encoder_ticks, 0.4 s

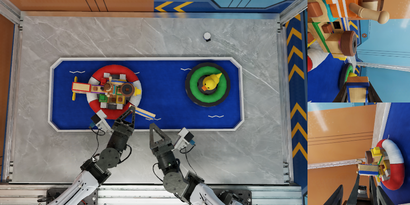R joints 60 93 27 59 37 100, 283 -13 157, 91 39 -9, -12 6 -99, 50. L joints -44 92 27 54 -22 -93, 340 62 141, 91 -37 -17, 16 -8 98, 30. Camera 301 -10 860, 10 -1 -100, 1 -100 1
2734,3103,2351,2715,2467,3189,50,1542,3094,2355,2659,1803,985,30

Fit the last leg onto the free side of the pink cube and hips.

2736,3114,2359,2718,2457,3188,49,1543,3089,2353,2682,1797,992,0
